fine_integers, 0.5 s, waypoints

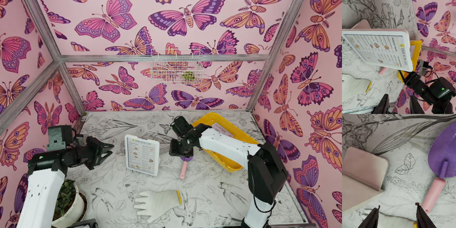R 318 -27 132, 24 30 -92, 1 -95 -31, 43. L 258 233 273, 56 -59 -58, 48 -34 81, 24. Camera -130 25 852, 70 -4 -71, -4 -100 2
31778,-2661,13164,-28053,471,-3477,4317,25759,23270,27338,20078,9344,3681,2440

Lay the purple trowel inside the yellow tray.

29810,-6759,9367,-31192,4002,79,4434,25758,23270,27336,20078,9345,3680,2518
